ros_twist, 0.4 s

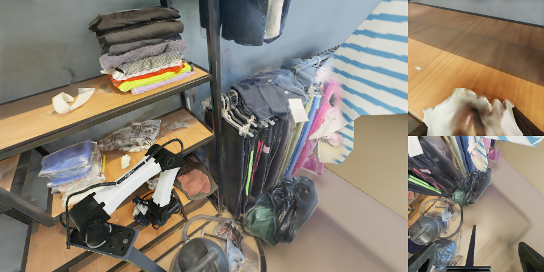R 274 -445 595, 46 0 -89, -1 -100 -1, 94. L 195 473 16, 29 85 -44, 95 -32 1, 75. Camera -85 9 840, 70 21 -68, 21 -97 -9

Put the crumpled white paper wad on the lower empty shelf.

right_twist: {linear: {x: 0.000, y: 0.000, z: 0.000}, angular: {x: 0.00, y: 0.00, z: 0.00}}
right_gripper: {position: 0.094}
left_twist: {linear: {x: -0.036, y: 0.017, z: -0.006}, angular: {x: 0.13, y: -0.03, z: -0.19}}
left_gripper: {position: 0.068}
